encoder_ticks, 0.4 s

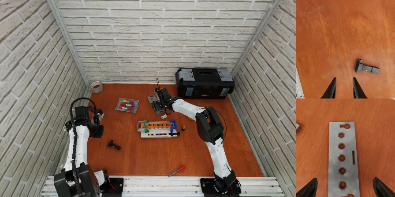R joints 33 132 103 -23 8 6, 502 -1 52, 57 22 -79, 40 -92 3, 86. L joints 19 68 53 -56 11 28, 247 356 130, 35 -7 -94, -19 -98 0, 25. Camera -118 80 895, 62 0 -78, 0 -100 1
2429,3547,3217,1784,2135,2121,86,2265,2823,2646,1413,2170,2365,25

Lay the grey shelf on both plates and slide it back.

2424,3553,3229,1809,2111,2117,86,2267,2820,2650,1414,2172,2364,26
